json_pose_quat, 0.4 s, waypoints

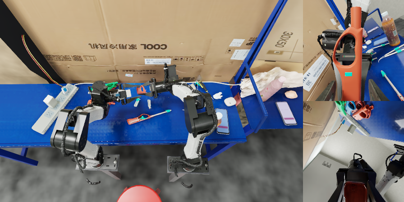R 333 29 175, -9 97 -22, -81 -20 -55, 33. L 303 35 213, 25 -97 -1, -82 -21 -53, 50. Camera -155 -32 951, 48 0 -88, 3 -100 2
{"right": {"position": [0.333, 0.029, 0.175], "rotation": [0.538, -0.705, 0.334, 0.319], "gripper": 0.033}, "left": {"position": [0.303, 0.035, 0.213], "rotation": [0.261, 0.418, -0.573, 0.655], "gripper": 0.050}}

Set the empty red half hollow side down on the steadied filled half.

{"right": {"gripper": 0.027}, "left": {"position": [0.304, 0.035, 0.214], "rotation": [0.266, 0.417, -0.573, 0.654], "gripper": 0.037}}
